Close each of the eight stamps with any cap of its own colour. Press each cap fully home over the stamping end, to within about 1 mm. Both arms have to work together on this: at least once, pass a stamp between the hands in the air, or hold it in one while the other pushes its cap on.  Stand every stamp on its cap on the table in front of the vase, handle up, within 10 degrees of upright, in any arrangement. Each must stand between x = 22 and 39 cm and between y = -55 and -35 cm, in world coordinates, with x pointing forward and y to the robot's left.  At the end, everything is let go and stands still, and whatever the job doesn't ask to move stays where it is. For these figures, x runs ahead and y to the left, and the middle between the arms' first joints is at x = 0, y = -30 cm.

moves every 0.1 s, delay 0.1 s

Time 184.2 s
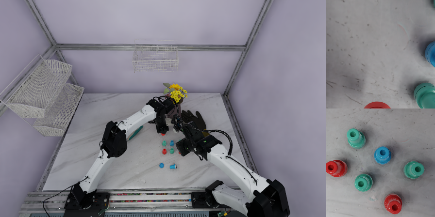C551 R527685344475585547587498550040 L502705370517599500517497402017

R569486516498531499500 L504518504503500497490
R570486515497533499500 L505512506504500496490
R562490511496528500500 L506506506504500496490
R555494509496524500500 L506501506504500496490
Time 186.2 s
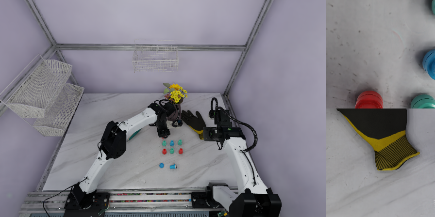C551 R561677354501586551600499500040 L504705363515599502516499401049

L509473428505502508500
L510476432507501508500
L510484436507499509500
L509490437506497510500
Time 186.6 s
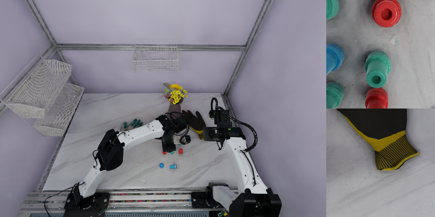C551 R561677354501586551600499500040 L511699338506600506508505400049

L510494447505497509500
L510496456505496507500
L507502477504495504500
L501514493502495505500
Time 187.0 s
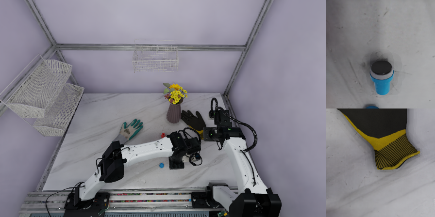C551 R561677354501586551600499500040 L519697319502599510505510401049

L495515503501495505500
L495510505501496504500
L496503505501498502500
L496500505
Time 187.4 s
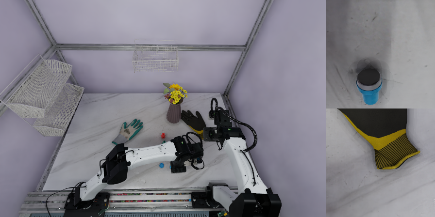C551 R561678354501586551600499500040 L518701319498599510508510401049

L497500504
L497500504
L497500504
L497500504
L498500503
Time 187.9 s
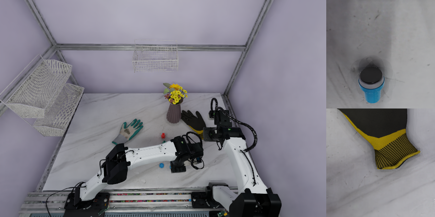C551 R561678354501586551600499500040 L517701320498599511508511401049

hold
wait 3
L502514502500499500500
L503528505
L503538506
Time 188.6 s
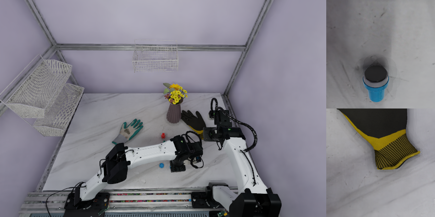C551 R561677354501586551600499500040 L517702320497599511509511401049

L502543507500498500500
L504534506
L506524506
L507513504501500497500
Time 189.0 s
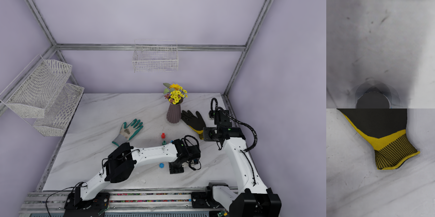C551 R561677354501586551600499500040 L516713322495599510510510401049

L505509503
L502507502
L500507501
L500507501
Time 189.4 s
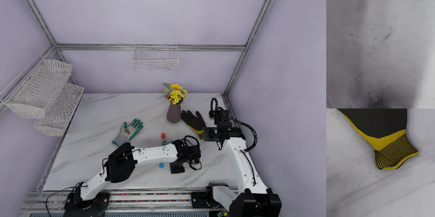C551 R561677354501586551600499500040 L518713322497599511510511401049

L499507501
L499506501
L499504500
L500502500500500500460
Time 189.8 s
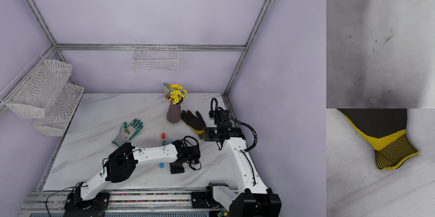C551 R561677354501586551600499500040 L517715322496599510511511401049

L500500500500500500460
L500500500500500500469
L500500500500500500477
L500500500500500500477
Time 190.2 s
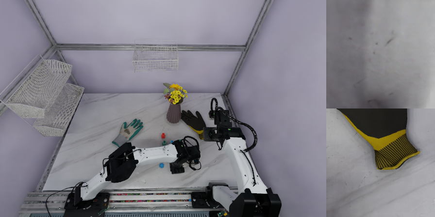C551 R561677354501586551600499500040 L518715322497599511511511401024

L500500499500500500477
L500491498
L500482497
L492466502495490499490
L485452506490479497490
R488497496502495495500 L474449513483464495490
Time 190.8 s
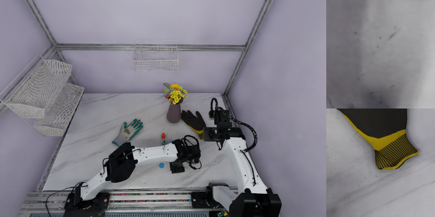C551 R561677354501586551600499500040 L517711324496600508517509402024

R475494491505490489500 L465450516477452494490
R456491484510481478500 L463452515474446492490
R449490480514477469500 L466454511473444491490
R450492480518475462500 L469459506471444491490
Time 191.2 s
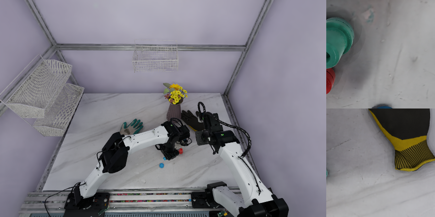C551 R545676348500581558595482525040 L504702335502599487563489424024

R456494483521476458500 L471464503470444491490
R462495487525476455500 L472466505470443490490
R463493491527476455500 L472465508470443490490
R462493492529474454500 L477464512475449489490
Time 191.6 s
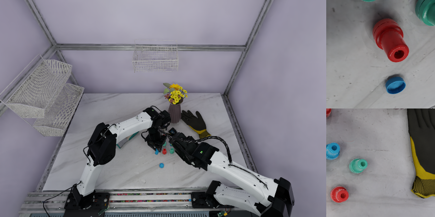C551 R525678339505567574563441550040 L490698340520592466593472478024

R458492493530471455500 L481465515479455489490
R453494492530469455500 L490473508485468490490
R448496491529468455500 L497480503490479491490
R445498491527470458500 L504482498494489493490
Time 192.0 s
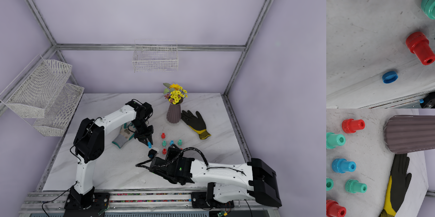C551 R508681333498545589509411545040 L482695346538585463592468522024

R443500492525471462500 L508482496497495493490
R449501496521477470500 L508481496499497494490
R454501499518482476500 L508481495500498494490
R465498503513489485500 L507482495500499495490
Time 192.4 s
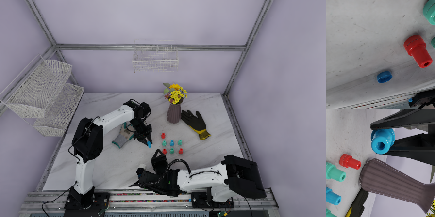C551 R492685330483531593467409524040 L482695346541583463591467526024

R475497506510493491500 L506482494500500495490
R486495505507497495500 L504484496500500496490
R494496504505499497500 L503488496
R498497503503501498500 L502493497
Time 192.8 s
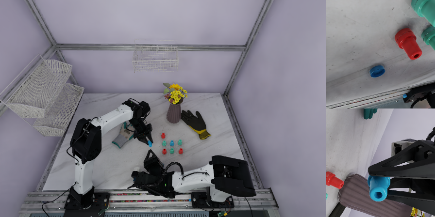C551 R486685330478526594460410516040 L483691346545582464589463527024

R501499502502502498500 L501497498
R502500502502502498500
R502501502502502498500
R501500502
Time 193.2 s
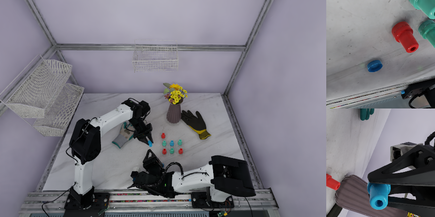C551 R486685330478526594459410515040 L484690345545581463589463527024

R501500502
hold
hold
L500502500
